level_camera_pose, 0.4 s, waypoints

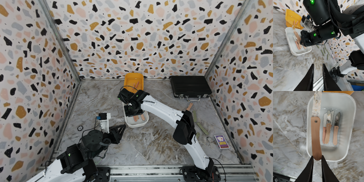R -21 736 440, -11 96 27, 96 4 26, 20. L -64 617 290, 63 30 72, 67 -68 -30, 22. Camera 871, 1 76 65, 100 -1 0
R495684360489596527596504526020 L484654323563530572567432470022

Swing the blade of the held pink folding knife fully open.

R497687360495597525597498524000 L484655322562531572567432471022
